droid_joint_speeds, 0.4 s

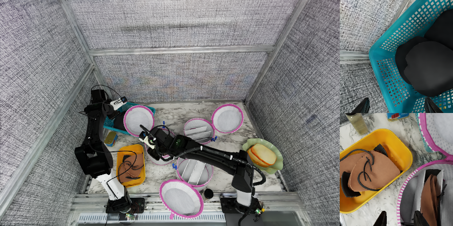R joints 64 110 101 -38 0 1, 234 167 202, 30 59 -75, 89 -46 0, 28. L joints 16 107 104 -45 10 68, 494 415 237, 68 1 -74, -61 -55 -57, 61. Camera -104 47 903, 64 2 -77, 0 -100 -2

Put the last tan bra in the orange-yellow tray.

[-0.22, -0.15, -0.10, -0.02, 0.09, 0.20, 0.70, -0.27, -0.42, -0.02, -0.33, -0.01, 0.49, 0.32]
